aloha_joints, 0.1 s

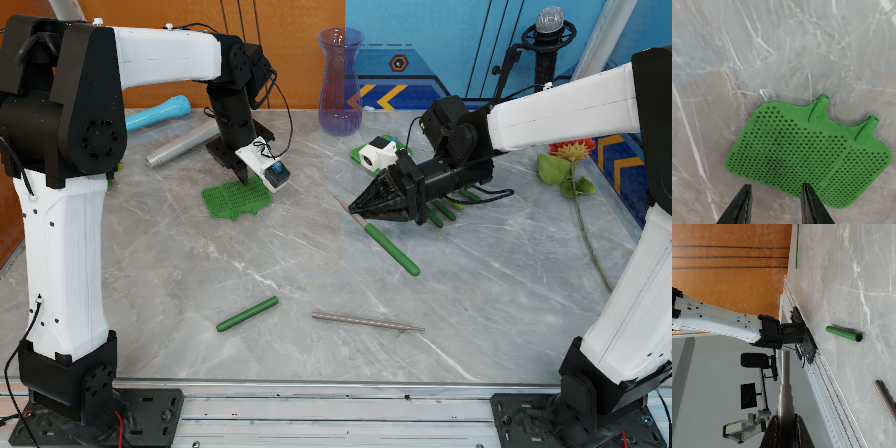R joints 22 101 60 -33 -76 16, 236 -29 151, -31 92 -22, 9 -20 -97, 9. L joints -19 121 100 -63 -2 116, 413 169 65, 12 -1 -99, -70 71 -9, 29. Camera -157 -1 541, 68 1 -73, 1 -100 0
[-0.338, 2.112, 1.741, -1.091, -0.032, 2.025, 0.31, 0.388, 1.758, 1.049, -0.574, -1.334, 0.279, 0.09]

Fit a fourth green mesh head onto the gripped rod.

[-0.354, 2.113, 1.711, -1.199, 0.019, 2.034, 0.32, 0.379, 1.735, 1.042, -0.558, -1.331, 0.294, 0.00]
